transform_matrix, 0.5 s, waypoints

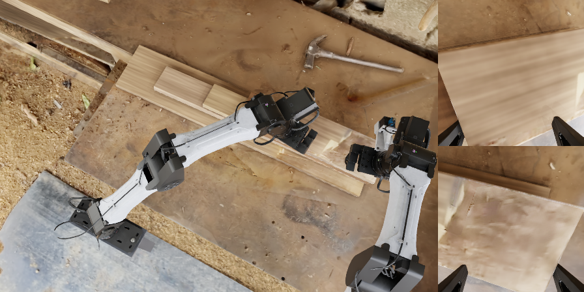R 454 -237 126, 17 19 -97, 26 -95 -14, 95. L 445 -36 118, 30 -30 -90, -19 -95 25, 95. Camera 24 -32 1144, 28 15 -95, 47 -88 0
right matrix: 0.949 0.262 0.174 0.454 0.229 -0.955 0.189 -0.237 0.216 -0.139 -0.966 0.126; gripper: 0.095
left matrix: 0.934 -0.193 0.302 0.445 -0.097 -0.948 -0.304 -0.036 0.345 0.255 -0.904 0.118; gripper: 0.095

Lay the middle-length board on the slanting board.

right matrix: 0.937 0.323 0.133 0.448 0.268 -0.909 0.319 -0.206 0.224 -0.264 -0.938 0.108
left matrix: 0.902 -0.265 0.341 0.455 -0.115 -0.908 -0.402 -0.067 0.416 0.324 -0.850 0.120
